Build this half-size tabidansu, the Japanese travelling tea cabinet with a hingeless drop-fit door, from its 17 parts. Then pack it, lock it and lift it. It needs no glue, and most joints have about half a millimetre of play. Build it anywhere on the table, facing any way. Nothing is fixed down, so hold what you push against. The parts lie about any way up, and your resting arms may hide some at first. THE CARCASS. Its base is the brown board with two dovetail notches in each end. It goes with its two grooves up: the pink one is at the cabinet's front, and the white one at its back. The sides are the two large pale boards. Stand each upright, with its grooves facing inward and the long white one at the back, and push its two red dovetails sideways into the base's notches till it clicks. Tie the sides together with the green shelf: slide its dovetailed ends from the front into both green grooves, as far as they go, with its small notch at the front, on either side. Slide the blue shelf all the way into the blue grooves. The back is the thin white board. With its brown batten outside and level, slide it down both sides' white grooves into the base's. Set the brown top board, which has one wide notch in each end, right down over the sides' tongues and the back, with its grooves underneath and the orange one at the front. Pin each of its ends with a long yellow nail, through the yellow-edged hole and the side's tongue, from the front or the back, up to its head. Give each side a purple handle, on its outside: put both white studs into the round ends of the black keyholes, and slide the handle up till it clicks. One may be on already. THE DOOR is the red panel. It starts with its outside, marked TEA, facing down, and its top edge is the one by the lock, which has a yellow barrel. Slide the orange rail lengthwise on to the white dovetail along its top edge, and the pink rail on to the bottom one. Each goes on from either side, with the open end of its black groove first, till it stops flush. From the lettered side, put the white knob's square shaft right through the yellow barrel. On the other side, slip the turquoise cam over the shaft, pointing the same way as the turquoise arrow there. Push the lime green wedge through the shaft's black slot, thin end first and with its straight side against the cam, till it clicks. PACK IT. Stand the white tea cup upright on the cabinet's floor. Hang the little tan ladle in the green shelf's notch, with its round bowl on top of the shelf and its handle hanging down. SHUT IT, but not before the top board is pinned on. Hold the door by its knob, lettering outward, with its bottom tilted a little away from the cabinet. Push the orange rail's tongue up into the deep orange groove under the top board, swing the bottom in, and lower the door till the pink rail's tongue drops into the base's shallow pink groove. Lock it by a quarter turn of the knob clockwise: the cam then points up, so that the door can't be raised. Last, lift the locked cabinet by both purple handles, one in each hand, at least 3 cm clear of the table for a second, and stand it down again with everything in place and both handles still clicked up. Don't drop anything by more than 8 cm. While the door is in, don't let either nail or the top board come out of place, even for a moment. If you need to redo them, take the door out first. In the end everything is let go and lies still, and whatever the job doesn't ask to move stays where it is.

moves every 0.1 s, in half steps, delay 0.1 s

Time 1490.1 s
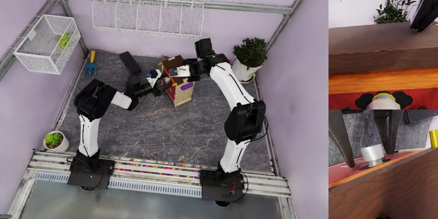C560 R526673396452577543484444581000 L511689399589501546546508411056

hold
L502504498
L502506498
L500506500
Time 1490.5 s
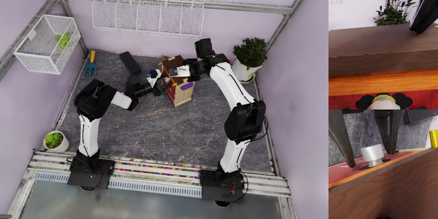C560 R526673396452577543484444581000 L511689399589500546546509412056

L500506500
L500506500
L502506500
L500506500
L500506500
L500506500
L500506500
L500506500
L500506500
L500506500
L500506500
L500504500
L500504500
L500504500
L500504500
L500504500
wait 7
L502502498
L502502496
L502502496
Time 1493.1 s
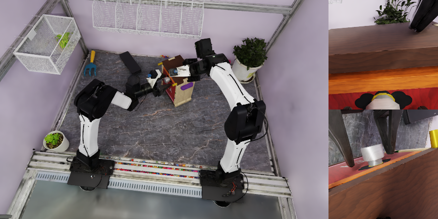C560 R526673396452577543484444581000 L511689399589500546546509412056

L504500498
L504498498
L504496498
L504496498
L504496500
L502496500
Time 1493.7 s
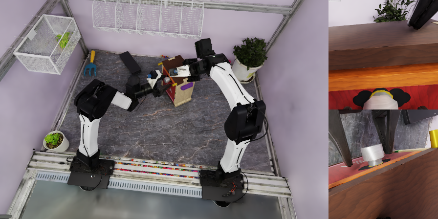C560 R526673396452577543484444581000 L511690398589501546546508411056

hold
L500496502
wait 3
L502502498
L501506494
L501506494
L502508496
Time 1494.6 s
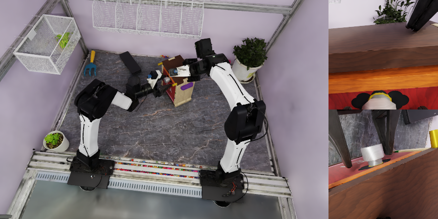C560 R526673396452577543484444581000 L512689398589500546546509412056

L500508498
L498508498
L498506498
L500506498
L498506498
L498506498
L500504498
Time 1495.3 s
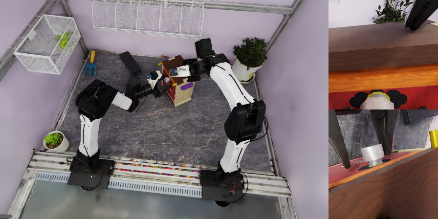C560 R526673396452577543484444581000 L512690398589500546546509412056

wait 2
L502504496
L503506494
L501506494
L502502496
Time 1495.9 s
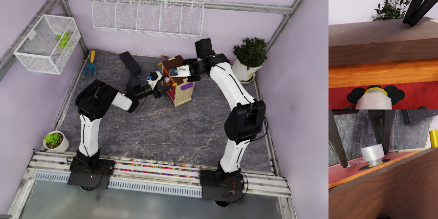C560 R526673396452577543484444581000 L512691397589501546546509411056

hold
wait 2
R502494496498500500500 L493496495
R501488492496498500500 L487496489502502498500
R503482488494498501500 L480492486504504498500
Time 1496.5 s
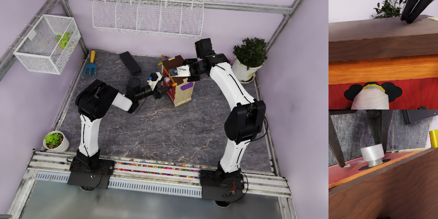C560 R526673396453577543484444581000 L511692396589501546546508411056

R502476484492498501500 L476482487508504497500
R504468483492502503500 L476474483510506497500
R506458483492506505500 L470466483512508497500
R511444489493514509500 L451462473516508496500
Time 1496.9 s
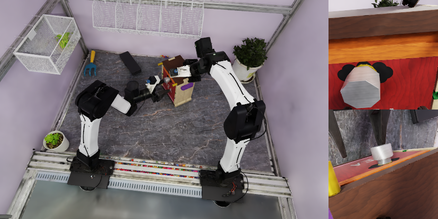C560 R527673392454581537483451585000 L509695393589503545545508411056

R515430492493522511500 L433456463520508498500
R512432503501520512500 L444456468520508498500
R511430507504526514500 L442458468522508500500
R509432507502532514500 L438464467526510501500
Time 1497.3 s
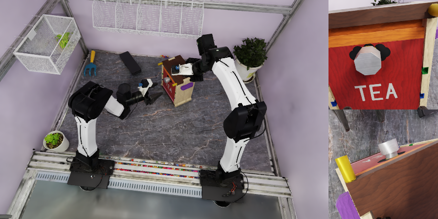C560 R529670389457584533491459591000 L500695389590502544544511411056

R507428509506530513500 L442472468522508502500
R507420509508536517540 L459474495529510505484
R507424505504542518540 L479472514535512508484
R506420503504548522540 L490476537542514511491
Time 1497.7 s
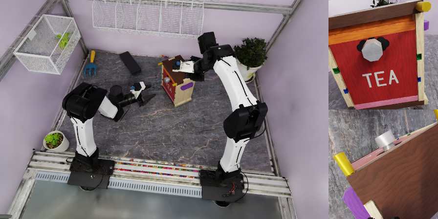C560 R532667388461586534506466594027 L492695387590501543542520411045

R507412505509552523540 L496484555546516515500
R505414506511552525540 L501498562546516517500
R502410504513552527522 L501506562544516517500
R498414502515552528506 L501506562544516517500
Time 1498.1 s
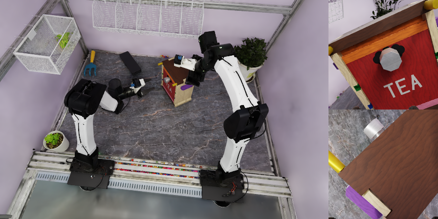C560 R535666388467587537531473591084 L491692396593496538536543417041

R496422502515552528500 L501502562544518517500
R496436502513550529500 L501500562544518517500
R497442508514550531500 L501500562544516517500
R497450508514550531500 L499504563544516517500
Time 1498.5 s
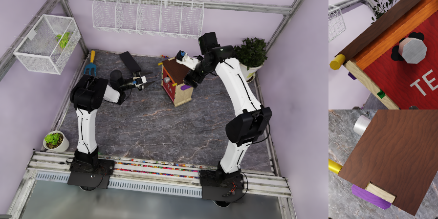C560 R537666385472588539555481581088 L492690407595494530527566429041

R497454508516550530500 L499508563542516517500
R495458507515548528500 L497510563542516517500
R493460509517546528500 L497510563542516517500
R489458513519538526500 L497510563540516518500
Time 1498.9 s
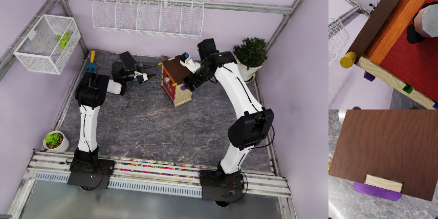C560 R539671382477590538574491566088 L493690417597493523518584448041

R488456515521532526500 L497512565540516518500
R486458516523526524500 L495512565538516518500
R485460514523522522500 L493514563538514518500
R485470510520516520500 L493514559536514516500
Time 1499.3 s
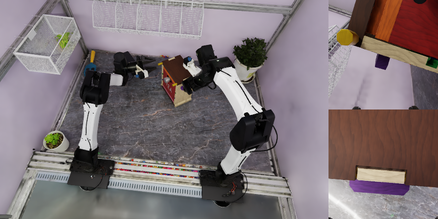C560 R540677380480591537585498553088 L494688428599495515509596473041

R485478508518514518500 L494512555534512514500
R483466514522508516500 L501506544532506513500
R482446522526504515500 L506498534529498511500
R479430531532500515500 L516492500519498508500
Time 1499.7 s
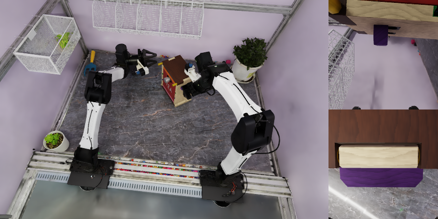C560 R541684376481593532589502546088 L495687437599498511503600496041

R479426531532500513500 L524490477511498505500
R479428529532498513500 L524486465
R479430527530498513500 L528464461502500500500
R483436526527498511500 L523438469508502497500
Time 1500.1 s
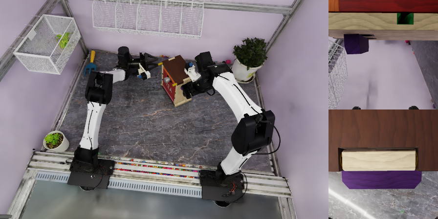C560 R540682377480591535589501546088 L498693434599501511499600499041

R487454524521500508500 L513432476508500497500
R490474519513500507500 L506442481
R493490513506498503500 L504454481500500498500
R497496506 L506458481498502498500
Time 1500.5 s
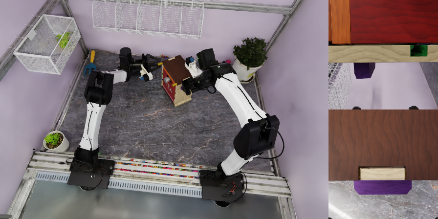C560 R539675380477587545589500546088 L501690430599500511500600501041

L508460481
L508456481496502498500
R500504500 L506454485
R500506498 L503452490
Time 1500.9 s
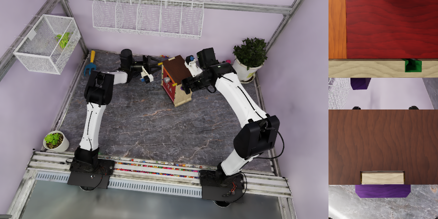C560 R538674380476586546589500546088 L502691428600501510499600500041

R502506500 L499454494
R502506500 L498456496
R502506500 L498456498
R502506500 L498456498
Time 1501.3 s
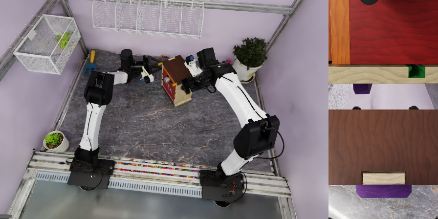C560 R538674380476586546589500546088 L503690427600500509500600500041

R502506500 L498462498
R502506500 L498476498
R502506500
R502506500 L500510502494500503500
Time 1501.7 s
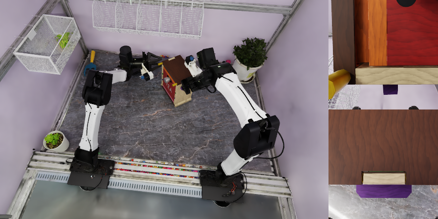C560 R538674380476586546588500547088 L502684427600499509501600502041

R502504500 L500514502
R500504498 L500510502
R500504498 L500506502
R500504498
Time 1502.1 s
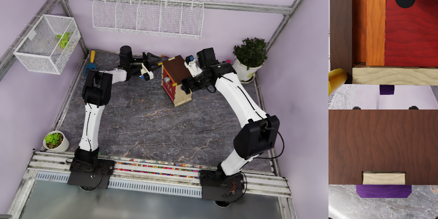C560 R538674380476586546588500547088 L502685427600500509500600498041

R502504500
R502504500
hold
hold
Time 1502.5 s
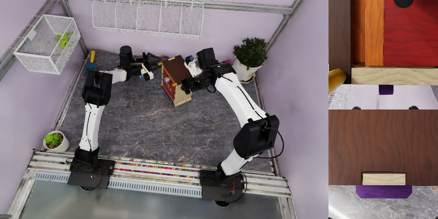C560 R538675380476586545588500547088 L502685427600500509500600499041

hold
hold
R496508504 L508500501
R495514511 L518500502
R494524515 L527502503
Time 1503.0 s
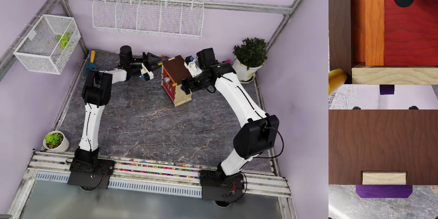C560 R538675380476586545588500547088 L503684427600500509500600500041

R494528519 L534506502
R492528519 L534514502
R492530519 L533524504
R492530519 L531530505492500501500
